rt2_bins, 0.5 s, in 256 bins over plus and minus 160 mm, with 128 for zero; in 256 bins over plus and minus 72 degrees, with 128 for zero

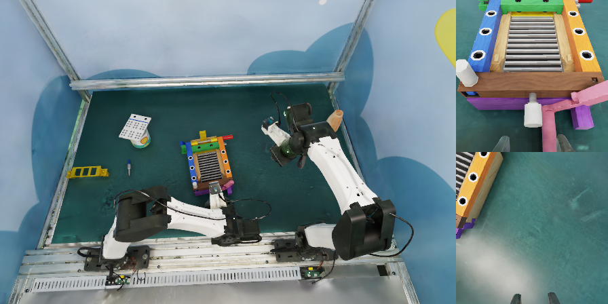R 267 -223 184, 33 24 -91, 57 -82 -1, 18. L 171 -17 68, 85 14 -50, 17 -99 2, 35. Camera -196 -40 946, 54 -3 -84, -5 -100 0

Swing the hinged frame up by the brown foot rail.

0 128 128 128 128 128 128 206 127 127 128 129 127 128 157
